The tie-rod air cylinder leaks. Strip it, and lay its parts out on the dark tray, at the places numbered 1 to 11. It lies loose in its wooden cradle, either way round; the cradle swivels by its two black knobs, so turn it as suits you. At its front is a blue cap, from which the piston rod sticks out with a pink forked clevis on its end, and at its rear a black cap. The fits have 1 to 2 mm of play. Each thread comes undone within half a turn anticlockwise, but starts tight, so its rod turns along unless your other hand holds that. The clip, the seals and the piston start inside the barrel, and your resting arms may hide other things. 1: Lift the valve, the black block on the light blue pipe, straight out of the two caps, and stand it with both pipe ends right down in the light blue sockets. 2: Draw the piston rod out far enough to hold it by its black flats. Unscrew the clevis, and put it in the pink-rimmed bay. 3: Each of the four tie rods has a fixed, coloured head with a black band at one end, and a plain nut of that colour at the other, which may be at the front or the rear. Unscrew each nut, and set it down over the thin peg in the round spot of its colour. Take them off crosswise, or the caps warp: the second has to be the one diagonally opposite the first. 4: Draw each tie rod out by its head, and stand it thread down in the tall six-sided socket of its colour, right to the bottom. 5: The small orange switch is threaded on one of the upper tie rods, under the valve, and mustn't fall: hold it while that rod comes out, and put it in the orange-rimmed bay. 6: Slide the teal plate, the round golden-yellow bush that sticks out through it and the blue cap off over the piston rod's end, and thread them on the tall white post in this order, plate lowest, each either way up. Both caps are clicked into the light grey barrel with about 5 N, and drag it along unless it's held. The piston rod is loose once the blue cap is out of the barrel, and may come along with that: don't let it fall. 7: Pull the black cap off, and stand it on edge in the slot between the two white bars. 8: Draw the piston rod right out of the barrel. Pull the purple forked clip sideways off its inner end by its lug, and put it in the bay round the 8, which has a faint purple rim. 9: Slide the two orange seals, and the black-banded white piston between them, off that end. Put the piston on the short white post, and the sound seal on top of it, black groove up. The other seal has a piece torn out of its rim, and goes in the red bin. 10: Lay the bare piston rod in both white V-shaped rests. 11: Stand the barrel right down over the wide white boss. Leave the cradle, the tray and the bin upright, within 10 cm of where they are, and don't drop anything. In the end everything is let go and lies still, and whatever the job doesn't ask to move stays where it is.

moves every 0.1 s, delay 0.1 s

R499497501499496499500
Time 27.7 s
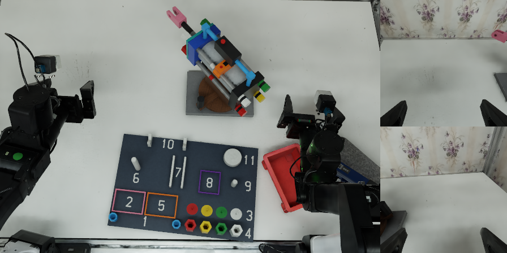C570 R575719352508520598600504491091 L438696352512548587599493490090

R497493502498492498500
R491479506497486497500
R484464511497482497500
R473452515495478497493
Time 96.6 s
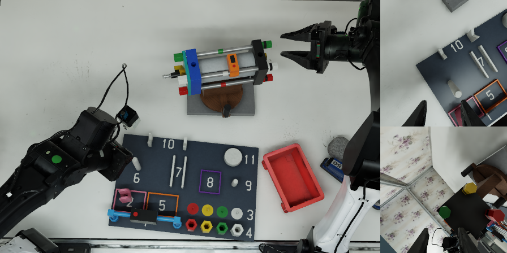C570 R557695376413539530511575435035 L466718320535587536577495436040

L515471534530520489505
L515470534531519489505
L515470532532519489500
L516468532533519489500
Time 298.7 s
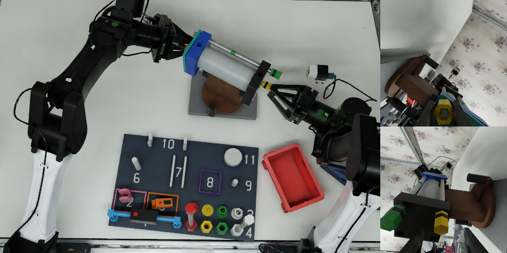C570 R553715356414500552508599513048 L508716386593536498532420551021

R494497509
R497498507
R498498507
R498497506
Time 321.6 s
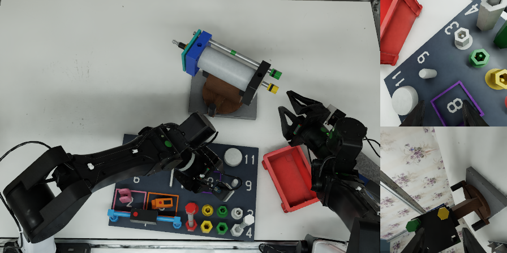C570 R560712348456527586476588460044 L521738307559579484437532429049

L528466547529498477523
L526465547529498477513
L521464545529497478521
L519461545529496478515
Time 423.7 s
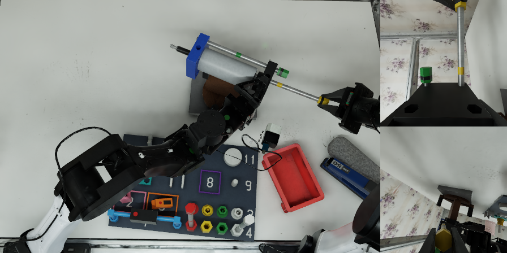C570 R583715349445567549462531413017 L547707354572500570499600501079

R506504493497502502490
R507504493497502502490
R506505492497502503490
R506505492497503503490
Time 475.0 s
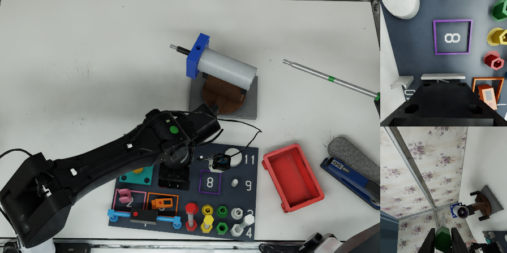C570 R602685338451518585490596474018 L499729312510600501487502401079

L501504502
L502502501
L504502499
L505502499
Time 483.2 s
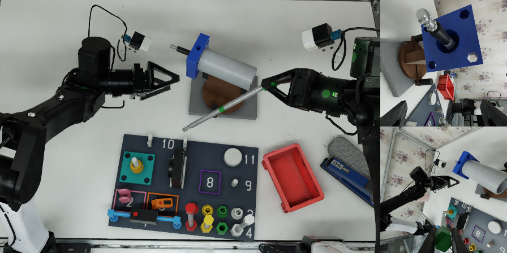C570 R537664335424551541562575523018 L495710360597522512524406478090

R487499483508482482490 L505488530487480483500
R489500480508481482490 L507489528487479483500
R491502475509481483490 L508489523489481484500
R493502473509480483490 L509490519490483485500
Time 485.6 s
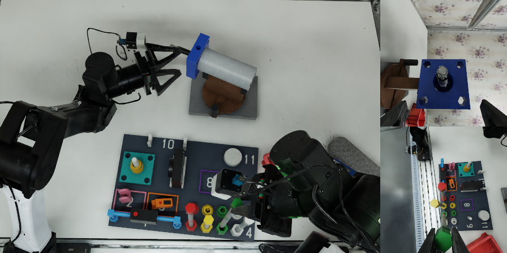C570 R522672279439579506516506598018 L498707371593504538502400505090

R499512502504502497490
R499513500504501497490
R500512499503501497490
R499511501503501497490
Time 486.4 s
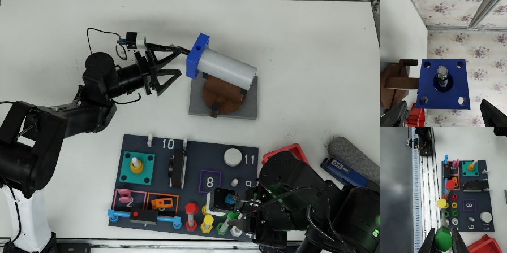C570 R521676275440580506512501599018 L498707371593504538502400505090

R500505506502503498490
R500505506502503498490
R500505506502503498490
R500505505502502498490
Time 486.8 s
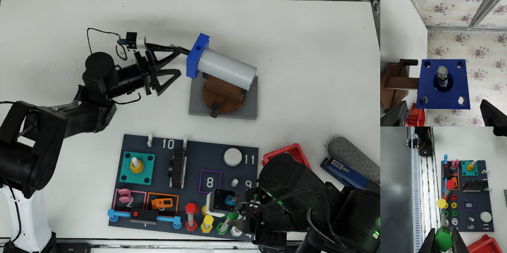C570 R521676275440580507513501599018 L498707371593504538502400505090

R500505504
R500504503
R500502502
hold
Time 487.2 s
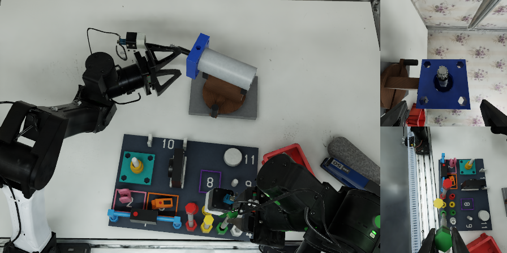C570 R521678276442581509514499599018 L498707371593504538502400505090

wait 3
R501503499
R502506499499500500490
R502508499
R501504499
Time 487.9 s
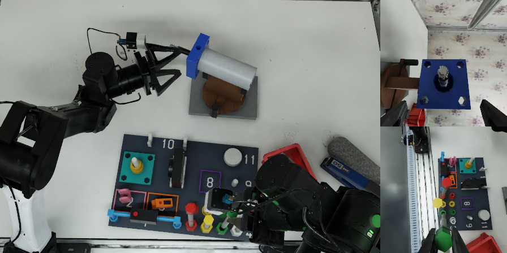C570 R521679277442581509515499599018 L498707371593504538502400505090

hold
hold
hold
hold
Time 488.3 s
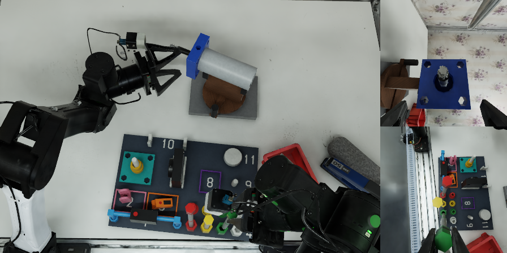C570 R521680277442581509515499599018 L498707371593504538502400505090

hold
hold
R501502499
R501503499
R501503499
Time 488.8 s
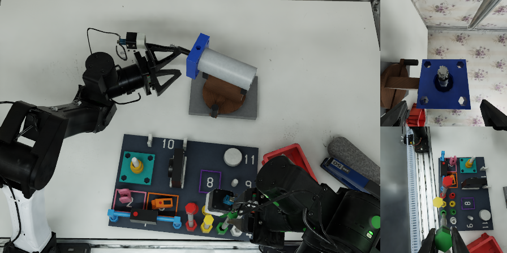C570 R521680276442581509515499599018 L498707371593504538502400505090

hold
R499502500
R499503500
R499504500
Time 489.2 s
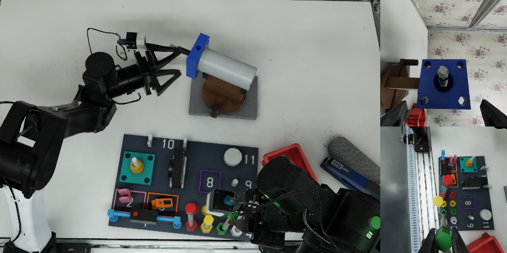C570 R522681276442581509515500599018 L498707371593504538502400505090

R499504500
R500504500
R500505499
R500506499
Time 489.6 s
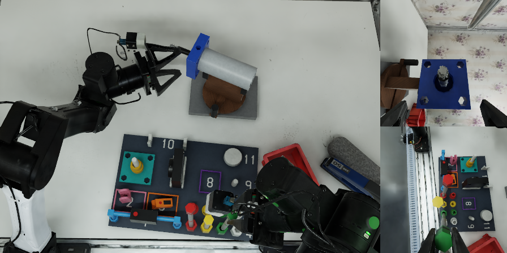C570 R521682276442581509515500599018 L498707371593504538502400505090

R500506500
R500504500
R501503500
hold
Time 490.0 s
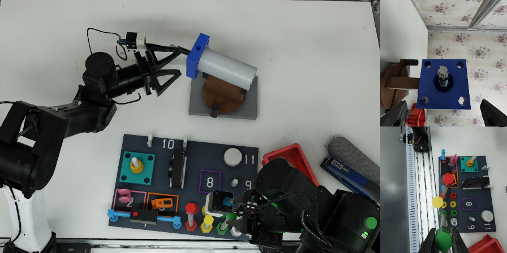C570 R521683276441581509514500599018 L498707371593504538502400505090

hold
hold
R502504499
R504506499
R503509498
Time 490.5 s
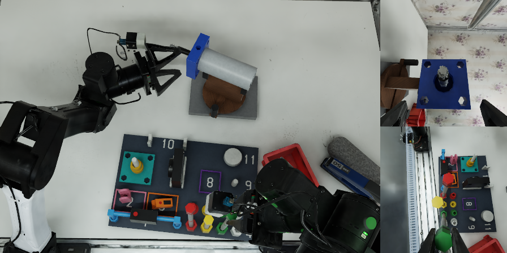C570 R521684276441580509514500599018 L498707371593504538502400505090

R503511498
R502513498
R502513499
R502510499
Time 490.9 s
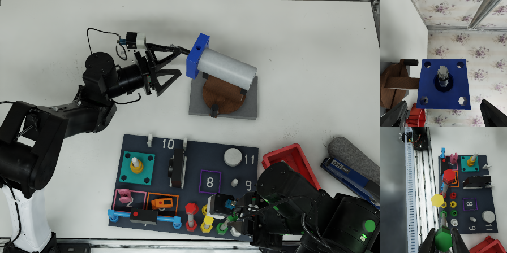C570 R522687276440580510514499599018 L498707371593504538502400505090

R501508500
R500509501
R499510501
R499510501
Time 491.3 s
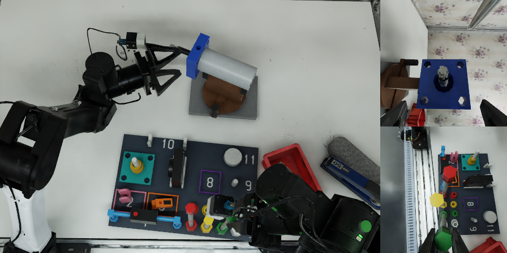C570 R522689276441580509514499599018 L498707371593504538502400505090

R499508501
R500504501
hold
hold
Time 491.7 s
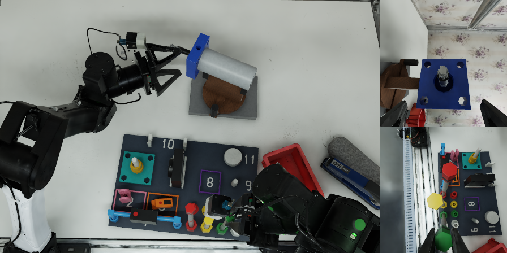C570 R521691276441580509514500599018 L498707371593504538502400505090

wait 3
R500501500501500500514
R500501500501500500511
R500501501501500500510
hold
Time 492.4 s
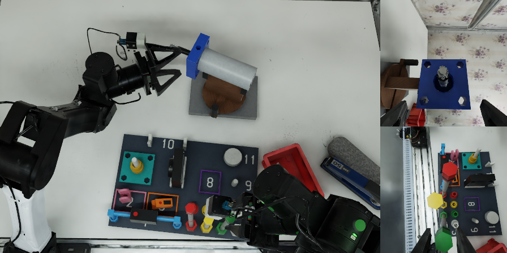C570 R521692276441580509514499599029 L498707371593504538502400505090

hold
hold
R504491500
R508482500
R511474499
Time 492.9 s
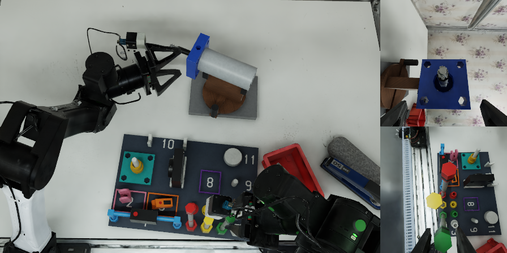C570 R522691276441580510515499599029 L498707371593504538502400505090

R513470498
R511473495
R509477493497498498500
R502480507500501496500
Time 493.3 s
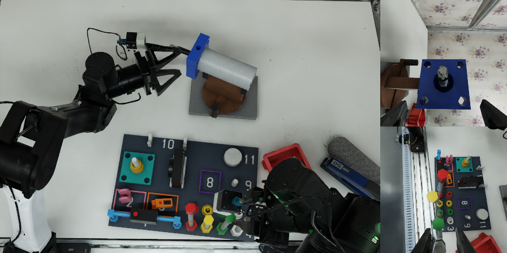C570 R524682278440579513516496599029 L498707371593504538502400505090

R497482521503503495500
R497489520503503495500
R497495528505504494500
R498497533506505494500
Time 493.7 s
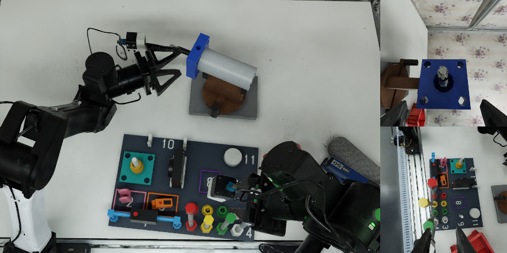C570 R522678283444581515518494598029 L498707371593504538502400505090

R496495542509507494500
R496493533508505496500
R496497535509504496520
R498498539510505495520
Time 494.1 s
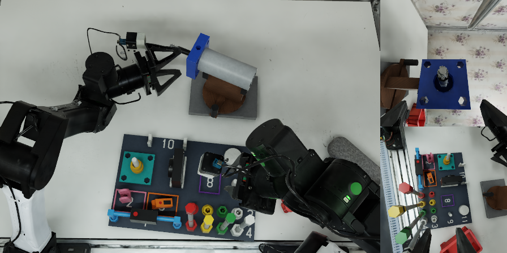C570 R521679293451585522523489597033 L498707371593504538502400505090

R497500547511507494511
R496499538509505496500
R498499539509505496526
R501498541510505495526
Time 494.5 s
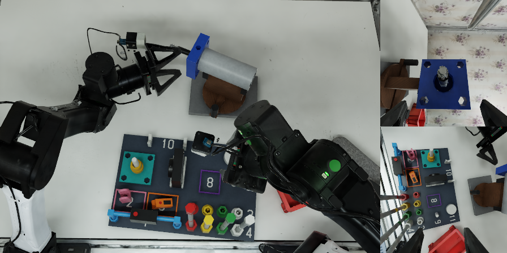C570 R520682304459586530528481594054 L498707371593504538502400505090

R502500548511506494515
R501500539509505495500
R503500539509505495511
R505498542509505494511
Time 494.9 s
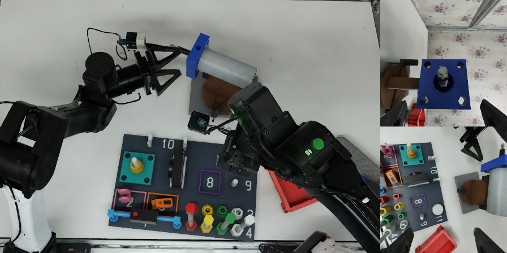C570 R521685316467587537532473591076 L498707371593504538502400505090

R507500549510507492506
R506499540508505494500
R508501538508505493500
R511501540508505493500
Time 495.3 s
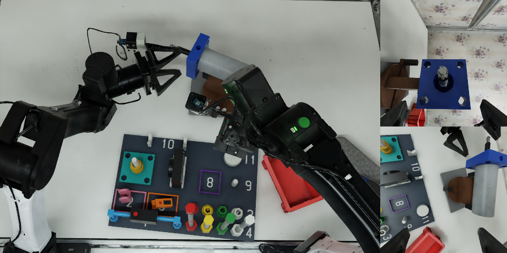C570 R523687327476587544534466587084 L498707371593504538502400505090

R513502547508506492500
R510502539507505494500
R511504537507505494500
R511504535506504494500
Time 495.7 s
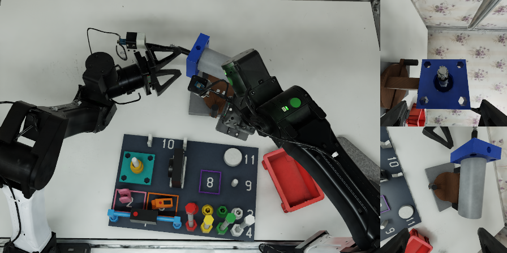C570 R526691338485586548536459584084 L498707371593504538502400505090

R512506535506504494500
R512507533505504494500
R508502525505503496500
R506501521504502497500
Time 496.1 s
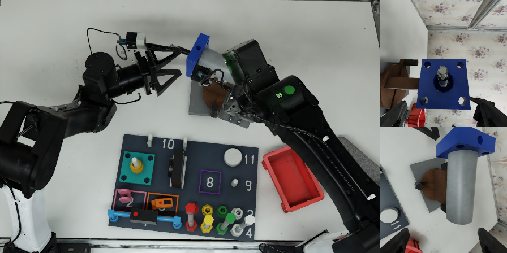C570 R530695347492585552537454581084 L498707371593504538502400505090

R506501519503502497500
R506502518502502497500
R506501516502502497500
R505499515503502498500
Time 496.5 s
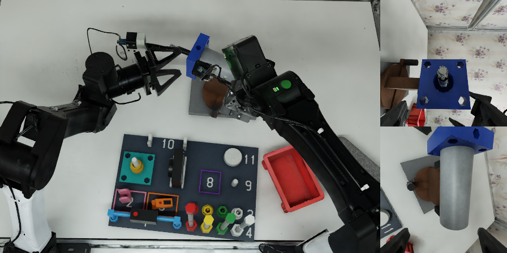C570 R531696350495585553537452580084 L498707371593504538502400505090

R505498514503502498500
R505499515503502499500
R505501514
R504500512
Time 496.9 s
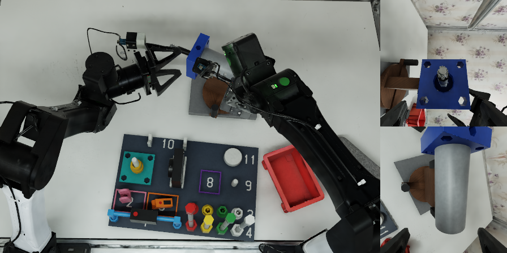C570 R532698353497584554537451579084 L498707371593504538502400505090

R504499509
R503499506
R503499505
R503499505
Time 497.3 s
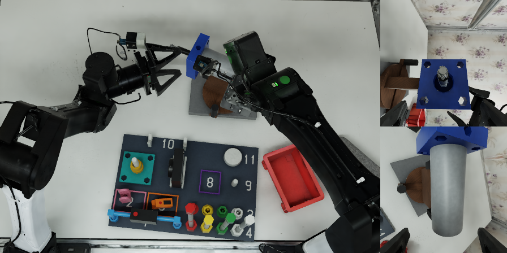C570 R532698354497583555537450578084 L498707371593504538502400505090

R503499505
R503499504
R502498503
R501497502
R500497501
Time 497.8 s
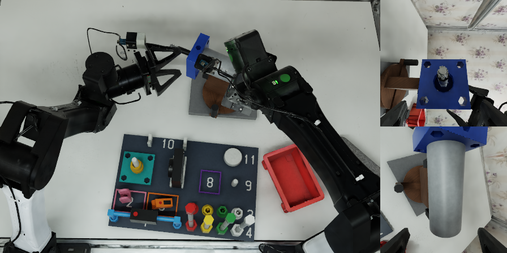C570 R533698355498583555537450578084 L498707371593504538502400505090

hold
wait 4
R499506500 L503500500
R499511502 L506501501501500499500
R499515504 L509501502
